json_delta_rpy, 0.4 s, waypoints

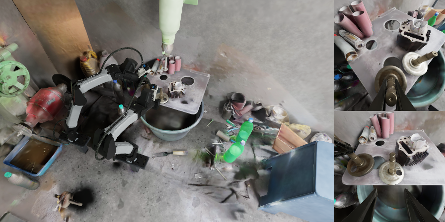R 330 -269 436, 83 -3 -55, -4 -100 0, 56. L 435 -163 460, 52 -53 -67, -72 -69 -1, 17. Camera -377 -610 1354, 56 21 -80, 34 -94 -1

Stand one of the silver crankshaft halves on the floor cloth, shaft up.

{"right": {"position": {"x": 39.6, "y": -6.0, "z": 6.1}, "rotation": {"roll": 0.2, "pitch": -6.3, "yaw": -2.2}, "grip": 0.59}, "left": {"position": {"x": -7.2, "y": 5.6, "z": 65.3}, "rotation": {"roll": -3.4, "pitch": -3.7, "yaw": 0.1}, "grip": 0.00}}
